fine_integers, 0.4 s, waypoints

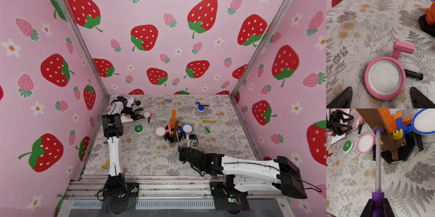R 184 -39 131, 66 41 -63, 9 -87 -48, 15. L 527 232 35, 15 -85 -50, -98 -20 5, 82. Camera -118 62 886, 63 0 -78, -1 -100 -1
18414,-3871,13125,-24534,1365,-9610,1508,52668,23171,3450,17767,-14048,9668,8202

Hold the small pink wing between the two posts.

18427,-3798,13007,-24533,1342,-9619,0,52465,22773,3050,17286,-13725,9502,8232
